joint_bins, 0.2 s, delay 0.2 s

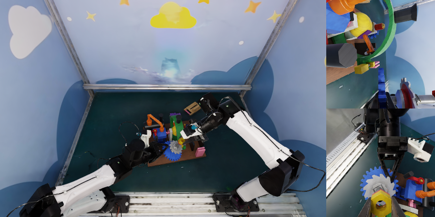R joints 31 88 89 -76 -49 -86, 198 -40 270, -23 74 -64, 86 46 22, 25. L joints -46 56 25 11 10 -75, 208 34 182, 50 -80 -33, 0 -39 92, 8. Camera -132 60 879, 64 -2 -77, -1 -100 2

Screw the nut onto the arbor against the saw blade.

128 127 127 129 129 128 32 128 128 128 128 128 128 0
